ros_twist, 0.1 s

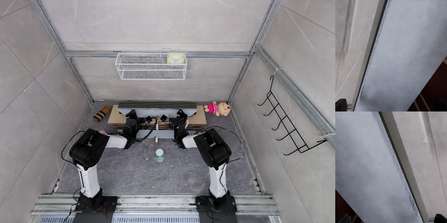R 491 -128 127, 98 -3 -21, 18 -38 91, 89. L 493 151 119, 97 0 -23, -22 -33 -92, 89. Camera -125 -53 888, 65 -1 -76, 0 -100 0

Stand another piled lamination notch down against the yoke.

right_twist: {linear: {x: -0.059, y: -0.013, z: 0.004}, angular: {x: 0.05, y: 0.62, z: -0.12}}
right_gripper: {position: 0.090}
left_twist: {linear: {x: -0.059, y: 0.012, z: 0.007}, angular: {x: 0.00, y: 0.69, z: 0.11}}
left_gripper: {position: 0.090}
